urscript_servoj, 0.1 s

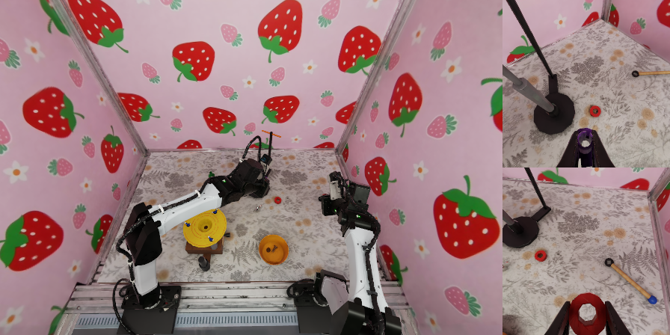R joints -17 55 47 -35 -17 -16, 290 -346 208, 75 8 -66, 10 -99 0, 34. L joints -52 111 96 -23 -9 -7, 363 -111 230, 61 -52 -60, -64 -77 0, 13. Camera -126 -56 898, 64 0 -77, -1 -100 -1
servoj([-0.2978, 0.9621, 0.8120, -0.6163, -0.3002, -0.2871]) # right
rq_move(164) # right
servoj([-0.9017, 1.9330, 1.6709, -0.4024, -0.1611, -0.1253]) # left
rq_move(219) # left

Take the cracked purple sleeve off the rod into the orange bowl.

rq_move(179) # right
servoj([-0.9634, 1.8693, 1.5773, -0.3713, -0.2650, -0.2119]) # left
rq_move(232) # left
